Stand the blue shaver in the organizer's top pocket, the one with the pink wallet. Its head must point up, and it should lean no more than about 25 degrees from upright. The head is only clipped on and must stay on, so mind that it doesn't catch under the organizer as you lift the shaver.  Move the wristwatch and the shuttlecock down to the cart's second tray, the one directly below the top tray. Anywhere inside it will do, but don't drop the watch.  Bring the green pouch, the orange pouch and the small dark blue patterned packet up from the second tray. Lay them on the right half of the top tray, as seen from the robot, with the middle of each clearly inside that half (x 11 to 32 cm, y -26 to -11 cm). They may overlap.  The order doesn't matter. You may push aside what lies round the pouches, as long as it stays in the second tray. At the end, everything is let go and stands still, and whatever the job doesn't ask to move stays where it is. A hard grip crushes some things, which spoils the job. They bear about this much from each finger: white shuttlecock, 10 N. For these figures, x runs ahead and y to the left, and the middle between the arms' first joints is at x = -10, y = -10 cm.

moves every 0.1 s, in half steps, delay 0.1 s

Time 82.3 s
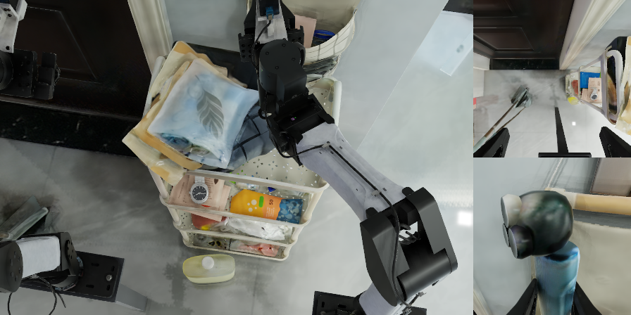C571 R511694382491507599599492510034 L418694347507589546599500485094

R496516501503496504490
R496516501
R494514501501494504490
R494514501501494504490
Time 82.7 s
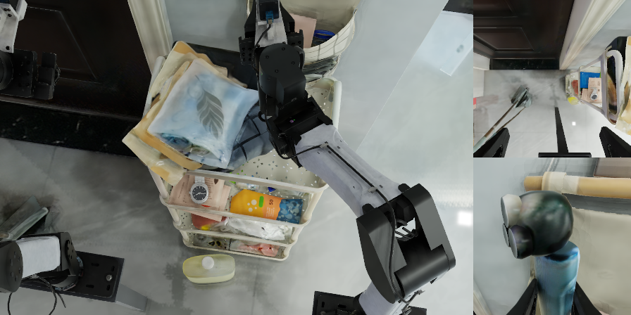C571 R512697382491507599599492509034 L418694347507589546599500485094

R494518501501494504490
R494514501
R494510501
R494508499
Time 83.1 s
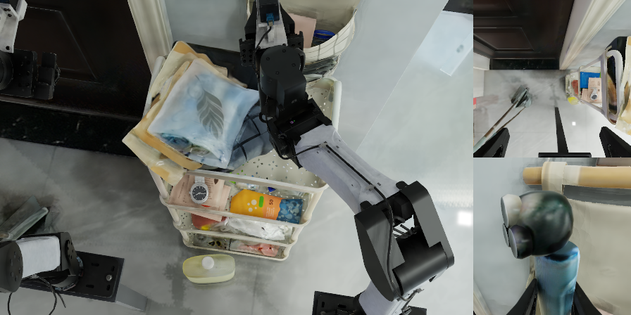C571 R512698383491507599599492510034 L418694347507589546599500485094

R494508499
R494508499
R494508499
R496508499
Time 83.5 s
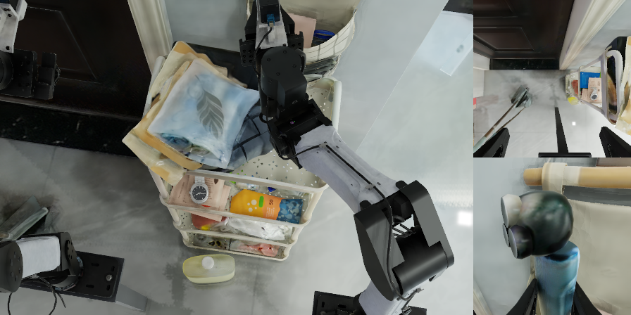C571 R511698383490506599599493511034 L418694347507589546599500485094

R496508501
R498508500
R498508500
R498510500
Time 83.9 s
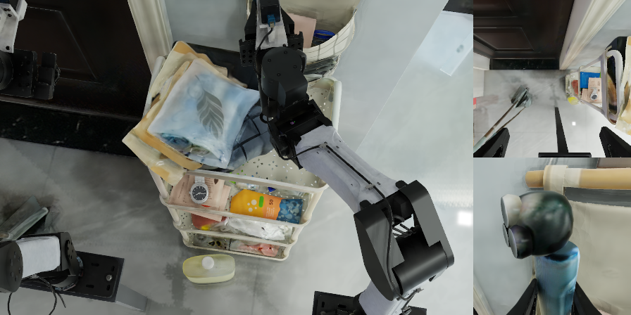C571 R511698383489505599599494512034 L418694347507589546599500485094

R500508500
R498508500
R498508500
R498508500
R500508500
R500508500498500498508
R498508500
R500508500
R500508500
R500508500
R500508500
R500508500
R500508500
R500508500
R500506500
R500506500498500498514
